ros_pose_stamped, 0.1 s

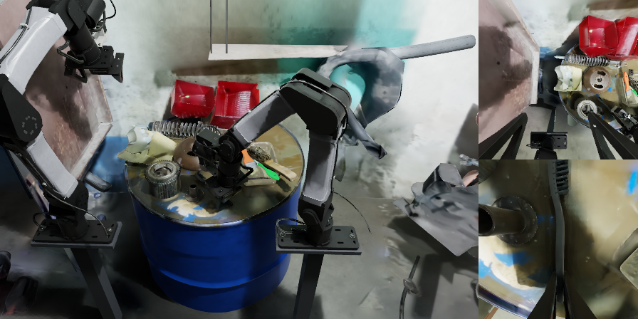R 141 -65 14, 18 13 -97, 67 -74 3, 10. L 273 257 319, 46 0 -89, 1 -100 0, 92. Camera -614 -133 790, 77 3 -64, 3 -100 0
right_pose: {position: {x: 0.1410, y: -0.0646, z: 0.0143}, orientation: {x: -0.926, y: -0.361, z: -0.110, w: 0.027}}
right_gripper: {position: 0.0100}
left_pose: {position: {x: 0.2729, y: 0.2572, z: 0.3190}, orientation: {x: -0.971, y: -0.004, z: -0.238, w: 0.001}}
left_gripper: {position: 0.0920}

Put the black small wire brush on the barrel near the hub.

right_pose: {position: {x: 0.1410, y: -0.0525, z: 0.0172}, orientation: {x: -0.923, y: -0.368, z: -0.102, w: 0.043}}
right_gripper: {position: 0.0230}
